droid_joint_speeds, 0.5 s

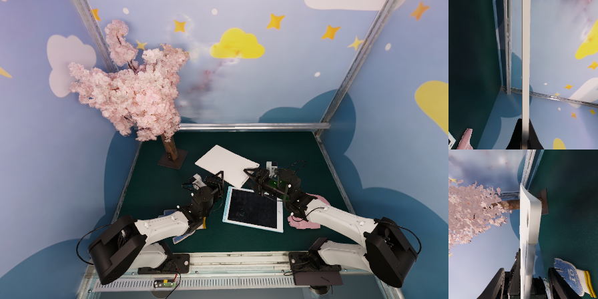R joints 38 71 33 24 -14 89, 286 -34 225, 61 76 -23, -17 -16 -97, 47. L joints -49 74 24 42 -26 -102, 300 74 212, 92 -37 -10, 15 11 98, 5. Camera -128 76 900, 63 -2 -77, -2 -100 1

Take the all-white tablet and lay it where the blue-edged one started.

[-0.01, 0.00, 0.01, 0.00, -0.02, -0.01, 1.00, 0.01, -0.01, 0.00, -0.01, 0.01, 0.00, 1.00]
